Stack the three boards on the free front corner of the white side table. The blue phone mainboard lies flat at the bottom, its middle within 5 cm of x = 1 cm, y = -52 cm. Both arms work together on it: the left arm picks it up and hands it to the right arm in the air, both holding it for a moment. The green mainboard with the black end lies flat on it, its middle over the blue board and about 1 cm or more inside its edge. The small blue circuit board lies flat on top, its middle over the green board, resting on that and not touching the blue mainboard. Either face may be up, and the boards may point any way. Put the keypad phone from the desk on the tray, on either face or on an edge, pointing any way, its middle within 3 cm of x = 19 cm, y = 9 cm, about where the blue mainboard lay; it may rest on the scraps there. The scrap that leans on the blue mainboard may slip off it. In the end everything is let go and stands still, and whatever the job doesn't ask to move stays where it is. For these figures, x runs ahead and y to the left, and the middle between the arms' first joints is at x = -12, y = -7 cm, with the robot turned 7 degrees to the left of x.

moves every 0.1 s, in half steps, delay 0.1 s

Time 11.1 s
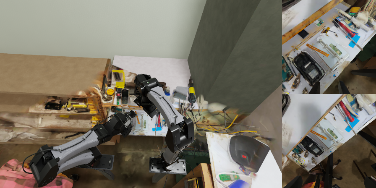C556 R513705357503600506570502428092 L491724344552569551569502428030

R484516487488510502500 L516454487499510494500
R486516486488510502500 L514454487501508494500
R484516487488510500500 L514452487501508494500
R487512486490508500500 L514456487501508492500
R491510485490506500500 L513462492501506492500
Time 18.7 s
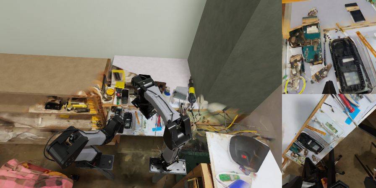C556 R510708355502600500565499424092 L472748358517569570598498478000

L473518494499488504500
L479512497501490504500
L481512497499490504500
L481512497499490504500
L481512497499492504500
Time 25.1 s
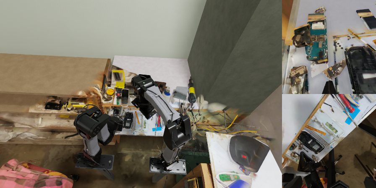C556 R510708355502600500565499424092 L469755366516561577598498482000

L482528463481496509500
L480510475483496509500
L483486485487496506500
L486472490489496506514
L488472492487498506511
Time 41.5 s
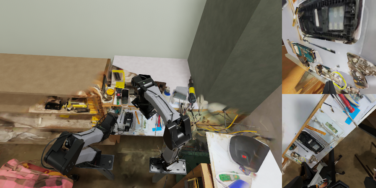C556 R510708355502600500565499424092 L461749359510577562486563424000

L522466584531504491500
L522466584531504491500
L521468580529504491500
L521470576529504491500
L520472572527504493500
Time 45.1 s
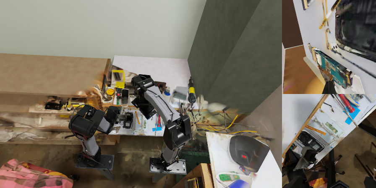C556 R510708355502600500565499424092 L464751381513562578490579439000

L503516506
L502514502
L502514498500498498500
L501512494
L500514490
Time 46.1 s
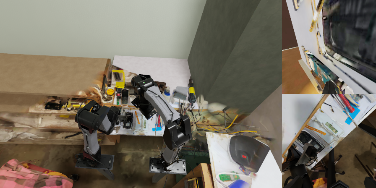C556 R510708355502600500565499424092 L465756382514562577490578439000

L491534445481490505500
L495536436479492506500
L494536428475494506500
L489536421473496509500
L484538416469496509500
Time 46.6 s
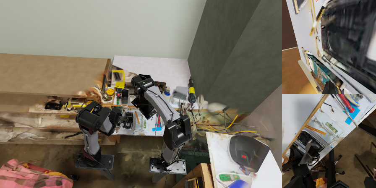C556 R509708355502600500565499424092 L467756379514563577491578438000

L479538412469496509500
L473538413469496511500
L471538414469494511500
L469538414469494511500
L470536416469494511500
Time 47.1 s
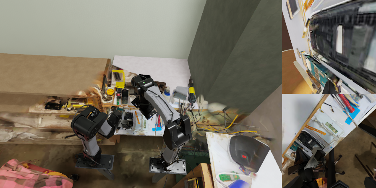C556 R509708355502600500565499424092 L468756372515567572490574433000

L470534416472496513500
L474530431478496512500
L477524449483498509500
L474530454482498511500
L473534450480498513500
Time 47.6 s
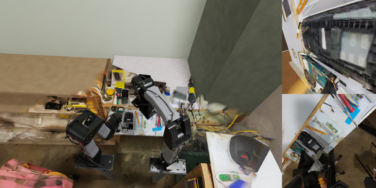C556 R509708355502600500565499424092 L468756367515571569489571430000

L472526454478498514500
L471518458476500514500
L474506468477496510500
L480496479481492505500
L483488485485484494500
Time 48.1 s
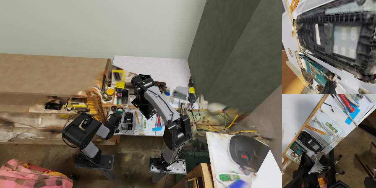C556 R509708355502600500565499424092 L466756364513575565487567426000

L486482488487474486500
L486478486490466475500
L488476488489462471500
L491476493492460467514
L495480497494458464507
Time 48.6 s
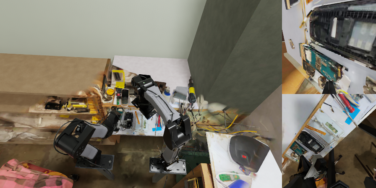C556 R509708355502600500565499424092 L465751365512575565504565424001

L497486496496458464507
L497490496496458464500
L497490496496458464508
L495492495496458464505
L495492493496458464508
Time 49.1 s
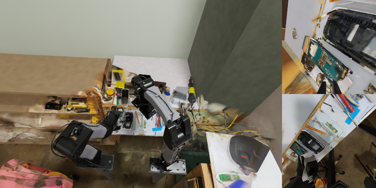C556 R509708355502600500565499424092 L465750365512574566533560427013

L494494491496458464506
L494496491496458464508
L492498487496458464505
L492498487496458464508
L491498485496458466506
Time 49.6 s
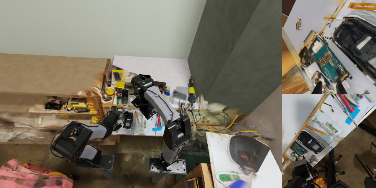C556 R509708355502600500565499424092 L466749365512573567560548436025

L492500487496458466509
L489500486496458466506
L489502486496458466508
L491500485496458466506
L492498487498458466508
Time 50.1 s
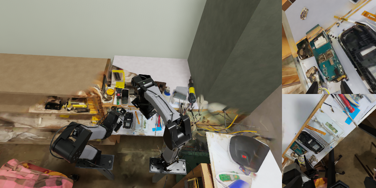C556 R509708355502600500565499424092 L466749364512574567581532450038

L492498487498458466506
L490498488499458468508
L490498488499456468506
L490496489499458470508
L490498488499458470506
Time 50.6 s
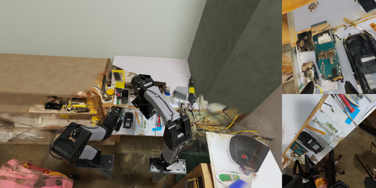C556 R509708355502600500565499424092 L466750363512574567594513469051

L490498488500466478506
L489500486499474484500
L488498490501482492500
L488498490503486495500
L486500490502490500500
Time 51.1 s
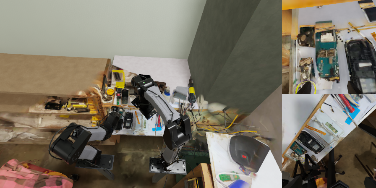C556 R509708355502600500565499424092 L467749363512573567598500482058

L486500490502492500500
L488500490502492502500
L488500490502492502500
L486500490502492502500
L486498490502494502500
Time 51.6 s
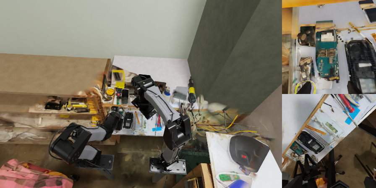C556 R509708355502600500565499424092 L467749363512573567599499483058

L486500490503494504500
L486500490503494504500
L486502490503494504500
L486502490503494504500
L486502490503494504500
L486502490503494504500
L486502490503494504500
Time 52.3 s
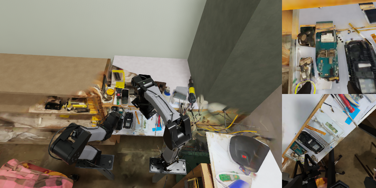C556 R509708355502600500565499424092 L467749363512573567599499483058

L488500492502494502500
L493496497
L498496500
hold
hold
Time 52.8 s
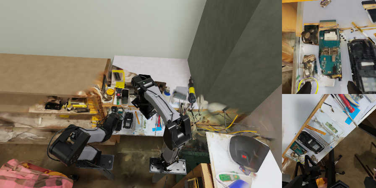C556 R509708355502600500565499424092 L465749362510572568599500485058

hold
hold
L505496519513494496500
L511490539527488489500
L513506538525490492500
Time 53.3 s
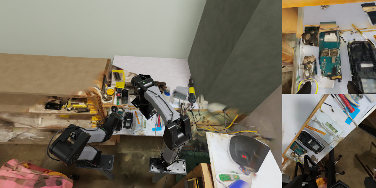C556 R509708355502600500565499424092 L466749363510570570599499487058

L512516533521492494500
L513516526517498495500
L512516520513502496500
L510508521513502496500
L508506523512504498500
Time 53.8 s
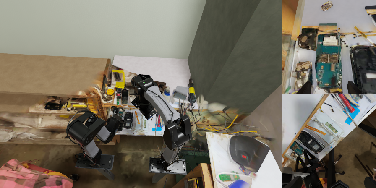C556 R509708355502600500565499424092 L467755366509565575599499489058

L506502525512504500500
L504500526512504502500
L504498522511504502500
L502498524509502503500
L498500527509500503500
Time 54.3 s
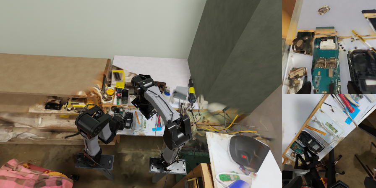C556 R509708355502600500565499424092 L469756368511561578599498488058

L498502523507500503500
L495506517503500504500
L494506513501500504500
L494508511
L495508509
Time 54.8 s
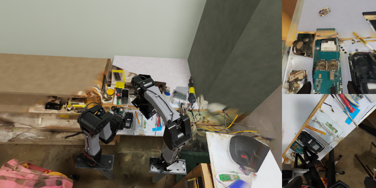C556 R509708355502600500565499424092 L469756369511560579599498488058

L495508509
L496506511501500504492
L496506511499500504492
L496504511499500504484
L496504511499500504484
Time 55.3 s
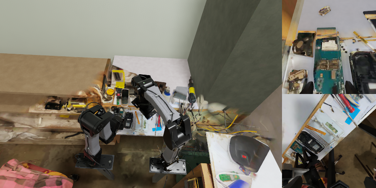C556 R509708355502600500565499424092 L469757369510560579599498488050

L495506509499500504484
L495506509499500504492
L495506509499500504492
L495506509499500504492
L495506509
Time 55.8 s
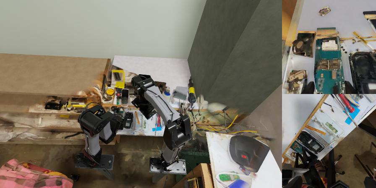C556 R509708355502600500565499424092 L469757370510560579599498489048

L497506507
L496508503
L498510498
L497508496
L497508496
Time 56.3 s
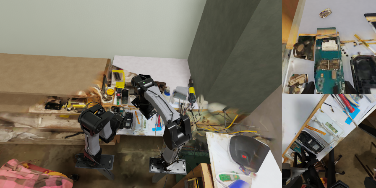C556 R509708355502600500565499424092 L468756371510560579599499489048

L498506498
L498506498
L498506498
L500506498
L500506498
L500506498
L500506498
L500506498
L500506498
L499506496
L499506496
L497506496
L497506496
L499506496
L499506494
L499504494
L497504496
L497506494
L499506494
L499504494
L493504483491502506490
L487504470486502511490
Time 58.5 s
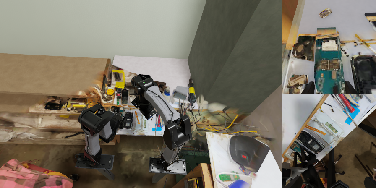C556 R509708355502600500565499424092 L468757371509560579599499489048

L498490454484512511490
L513478443485520509490
L533470430489532506490
L549474419489542506490
L538494427487538506490
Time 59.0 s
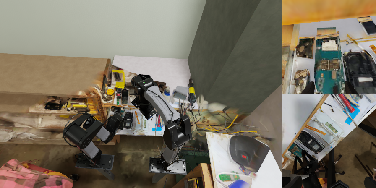C556 R509708355502600500565499424092 L471749367513561578598502481048

L537498431487540504490
L537496431488544504490
L549486427492550501490
L555478430494554499490
L551486431492554499490
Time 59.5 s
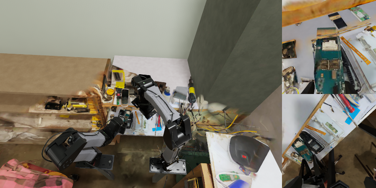C556 R509708355502600500565499424092 L478743358531562572591503459048

L547490431490556500490
L549488431490556500490
L551484431492556499490
L550466433492554499490
L548448437491550497490
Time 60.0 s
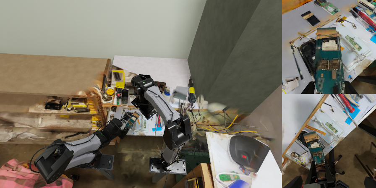C556 R509708355502600500565499424092 L484741348547566558576502435048

L538418451493534497490
L528404461495520497490
L527392469501514492490
L528390475504512487490
L519428479503510491490
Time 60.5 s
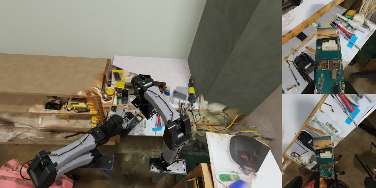C556 R509708355502600500565499424092 L491723344558563552565502424048

L511462482499506494490
L506488485497504496490
L506490487497504494490
L509484490499504492490
L511482490501504492490
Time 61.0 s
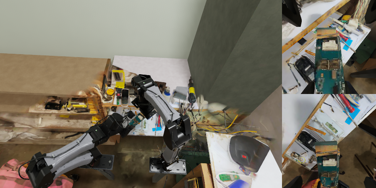C556 R509708355502600500565499424092 L492718342559563550564502423048

L509482492501502492490
L509480492501502492490
L511480492501504492490
L511480492501504492490
L511480492500504490490
L511480492500504490490
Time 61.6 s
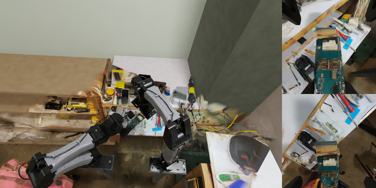C556 R509708355502600500565499424092 L491719342559564550564502423048

L511478492502504489490
L511478494503502491490
L511480494503502491490
L511478494502502489490
L511480494500504490490
L511478494500502490490
L511478494502502489490
L511480494503502491490
L511480494502502489490
L511478494500502490490
L511480494500502490490
L511478494502502489490
L511478494502502489490
R498520502 L506490497501502496490
R496540503500498500500 L500500500500500500490
R495562505500496500492
R491570510502496500492 L502496498
R489568518504494501492 L504494497
R487568520507494503500 L504492497
R489550518505494503500 L504492497
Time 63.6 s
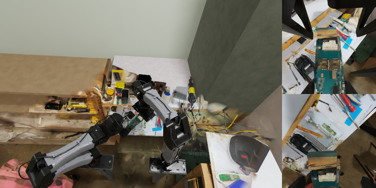C556 R510718354503600498565497424082 L491719342558564550564502423048

R490534516504496501500 L504492497
R492518515 L504492497
R495514509 L504492497
R497514505500496500492 L504492497
R498514502500496500492 L504492497
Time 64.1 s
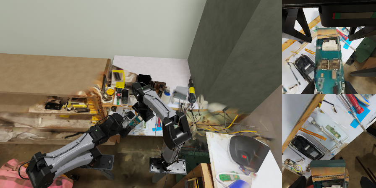C556 R509722356501600500565499424080 L491719342558564550564502423048

R498514502498496500484 L504492497
R498514502498496498484 L502494500
R498514500498496498484 L502496500
R498514500498496498484
R498514502498498500484 L502496500
